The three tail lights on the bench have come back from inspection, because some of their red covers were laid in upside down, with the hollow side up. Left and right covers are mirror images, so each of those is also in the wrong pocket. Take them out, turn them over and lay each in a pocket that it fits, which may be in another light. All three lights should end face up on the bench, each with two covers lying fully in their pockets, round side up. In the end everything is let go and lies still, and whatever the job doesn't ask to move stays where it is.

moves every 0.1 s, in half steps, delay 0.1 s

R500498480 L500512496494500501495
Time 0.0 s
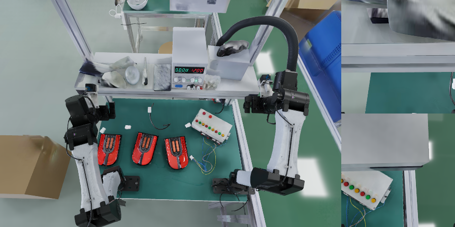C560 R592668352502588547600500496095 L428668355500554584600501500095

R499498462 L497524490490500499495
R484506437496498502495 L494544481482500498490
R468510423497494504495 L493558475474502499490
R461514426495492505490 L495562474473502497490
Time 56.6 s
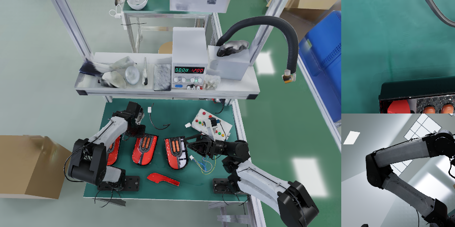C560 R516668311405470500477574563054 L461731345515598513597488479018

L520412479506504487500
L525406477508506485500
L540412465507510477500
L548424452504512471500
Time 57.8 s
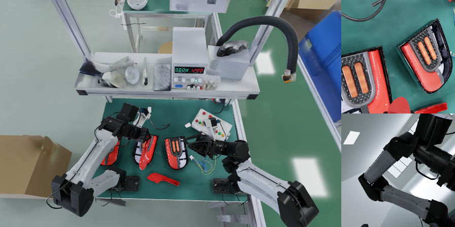C560 R516668311405470500477574563054 L477703330549586517583460461018

L558406479505514461500
L550414482506512465500
L548408482507514463500
L550400482507514461500
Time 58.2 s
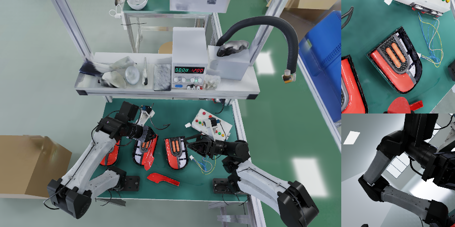C560 R516668311405470500477574563054 L484694328562577515574449456018

L542412485508512467500
L542408483510514467500
L540406481510514465500
L539400477511516460500
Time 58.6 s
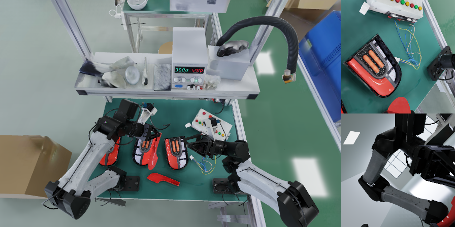C560 R516668311405470500477574563054 L489684326572568512564440452018

L539396473511516458500
L535402470511516460500
L533404470511518462500
R490496501 L527408474512516466500
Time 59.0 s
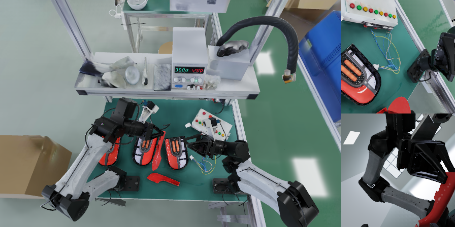C560 R516668311405470500477574563054 L494674323582556509552433447018

R480494502 L525410477510516469500
R470490506 L522414479510514470500
R465482508 L520420479511514472500
R465476512502506504500 L518426482511512474500
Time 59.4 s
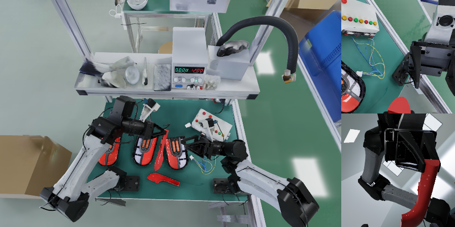C560 R513669310404471498476575561054 L496668321587549506543429444018

R469476512502506504500 L516432482509510477500
R479480513502508504500 L512440484510508481500
R483478512502508504500 L508444487510508483500
R483480510502506504500 L506446487510508485500
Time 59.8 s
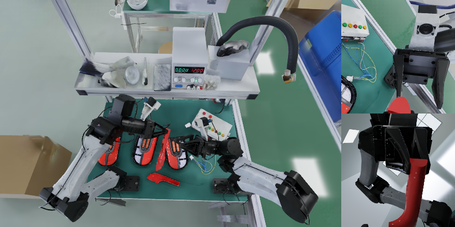C560 R508668310404472499477576561054 L498664320590544504538427443018

R483480508 L507450489510508485500
R483482508 L507454489510506487500
R485480506502504504500 L505460491509506489500
R485480506502504504500 L505462491509504489500
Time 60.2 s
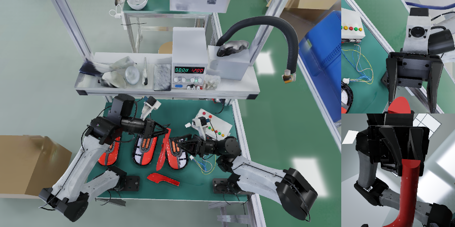C560 R506668310404472500477576561054 L498662320591542503536427442018

R487482506 L505462491509504489500
R491484507502504502500 L503464492509504489500
R495484507 L503464492509506489500
R497484506 L503466492509506491500
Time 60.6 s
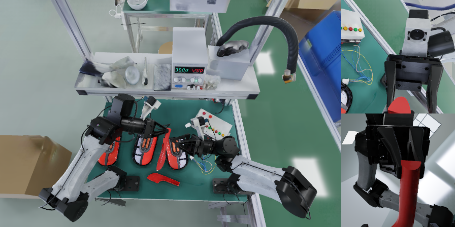C560 R504667311404472500478576561054 L498662320591542503536426442018

R497484504 L503466492509506491500
R497482504504504503500 L503466492511504491500
R499480504504504503500 L503466492511504491500
R498480502504502503500 L503466492511504491500
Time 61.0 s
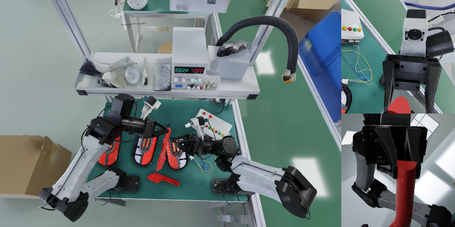C560 R504668311404473501479577561054 L498662320591542503535426442018

R498480502504502503500 L503466492511504491500
R498480502505502505500 L503466492509504491500
R498480502505502505500 L501468492509504491500
R498478502505502505500 L501476494507504493500
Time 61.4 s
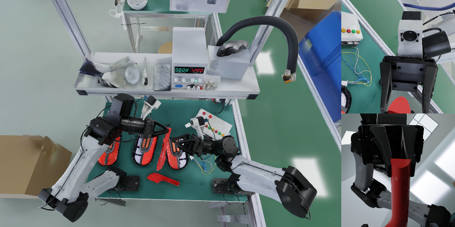C560 R504668311404473501479577561054 L498659320592540503534427440018

R498478502505502505500 L501484496503502496500
R498480502505502505500 L501486496
R498480502505502505500 L502486498
R498480502505502505500 L502486498
R498478500505502505500 L500486498
R498478500505502505500 L500486498
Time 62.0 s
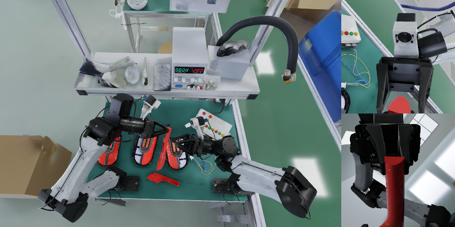C560 R504668311404473501479577561054 L498659319592539503533427440018

R500480502505502505500 L502486498
R500484502 L502488498
R500484502 L500488498
R500484502 L500488498
R500484502 L500488498
R500484502 L500488498
R500484502 L500488498
R500486500 L500488498
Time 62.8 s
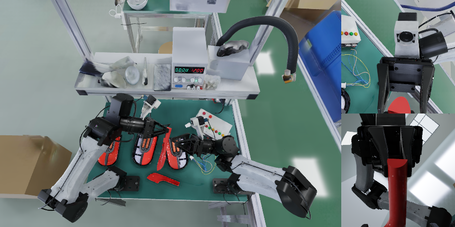C560 R504667311404472501478576561054 L498659319592539503533427440018

R500490500 L500488498
R500496500 L500490498
L500492498
L500494498
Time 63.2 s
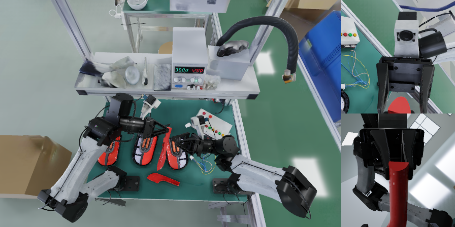C560 R504666311404471501478575562054 L499658319592538503532427439018

L500496500
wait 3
R492496497
R481494494
R475492495
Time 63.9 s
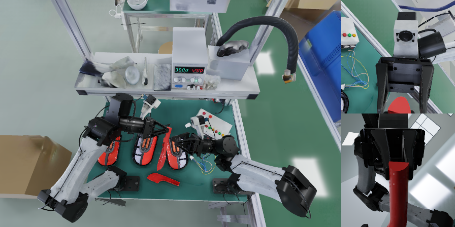C560 R503665311405470501477575563054 L499658319592538503532427439018

R476496501
R479500507
R481502506
R481504506
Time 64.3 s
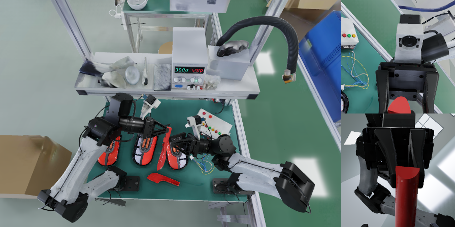C560 R500663310405469500476574563054 L499657319592538503531428439018

R482504504
R484506504
R488506503
R491508505497502494495
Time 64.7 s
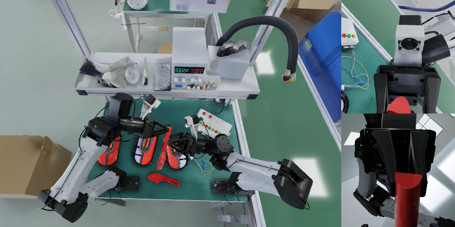C560 R497662310405469500476573563054 L499657319593538503531428439018

R495510505497500494495
R496510502497500494490
R496510502497500494490
R496512502497500494490
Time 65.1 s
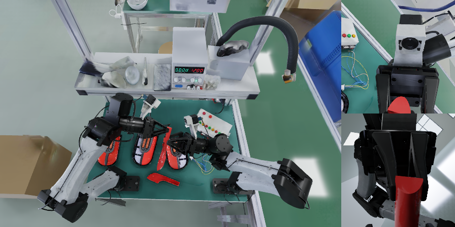C560 R497662310405469501476573564045 L499657319593538503531428439018

R496510502496500497494
R496510502
R496510502
R498508500
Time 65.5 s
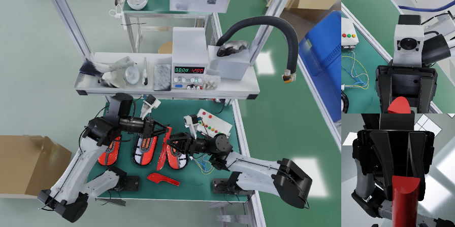C560 R497662311405469501477574564037 L499657319593538503531428439018

R500506500
R500506500498498496495
R500506500498498496495
R500506500498498496490
R498506498498498496490
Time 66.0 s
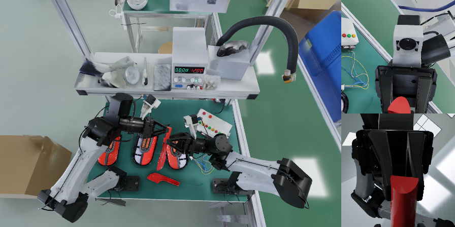C560 R496662311405469501477574563031 L499657319593538503531428439018

R498506498498498496490
R500506498498498496490
R500504498498498498490
R500504498498498498490
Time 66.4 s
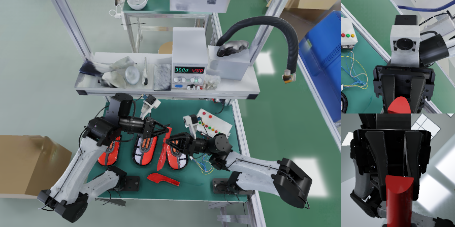C560 R496663311405470502478574563020 L499657319593537502531427439018

R500504498498498498495
R500504498498498498495
R500504498498498498495 L500502502500500500519
R500504498498498498505 L500502500500500500519
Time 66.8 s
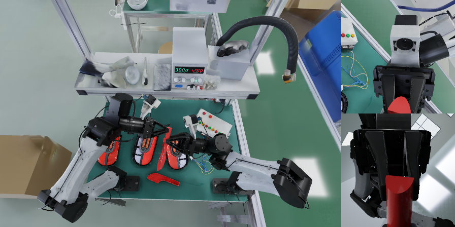C560 R496663311405470502478574563019 L499657319593537502531427439024

L500502500500500500512
hold
hold
hold
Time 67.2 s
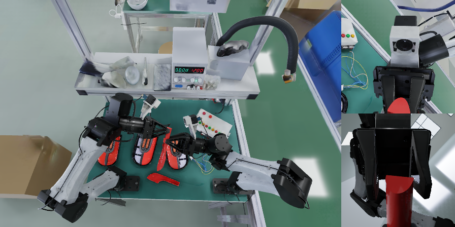C560 R496663311404471501478575563019 L499657319593537502531427439036

R516506502 L492502501
R533512504498502498500 L486500502500500502500
R522534517494506485500 L472498501
R502560530488510471500 L460494499499502504500
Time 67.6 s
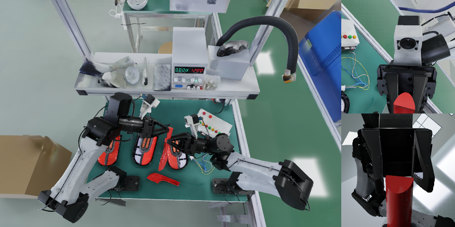C560 R499662311405470502478575563019 L497656320593537505532428438036

R482588536485512458500 L452524506494496515500
R477600539484516450500 L451552508491492523500
R484574532491514461500 L464560502489494522500
R492570531493516459500 L462572505487490528500
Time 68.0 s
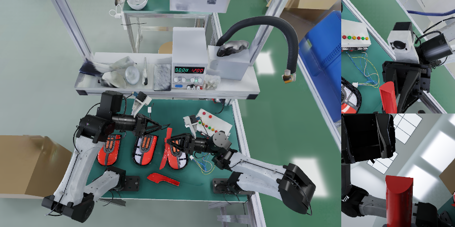C560 R497674315401491508497583556019 L490658323590543510540431439036

R498572531493518457500 L459584507486486534500
R499556526496516464500 L465578506486488530500
R505556526495516462500 L458586505486484534500
R507558527493518459500 L453592508486482536500
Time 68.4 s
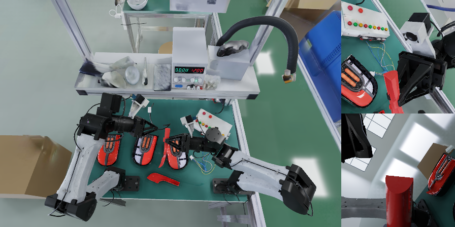C560 R496683319401510514516584551019 L485666325583554515552435444036

R507544521496514466500 L456580505486484530500
R511542521495514462500 L450580506486482532500
R512546517495514456500 L444582507486482536500
R510538513496512464500 L452574502488484530500
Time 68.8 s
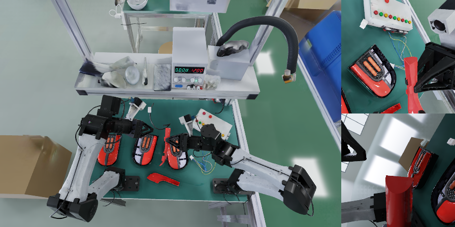C560 R497687322405525519531583546019 L480675327574564520564441451036

R512540513495512460500 L448578502486484532500
R516550514492512453500 L442582503486482534500
R514540512495510458500 L448572502486486530500
R516538512495510456500 L444574503486484532500
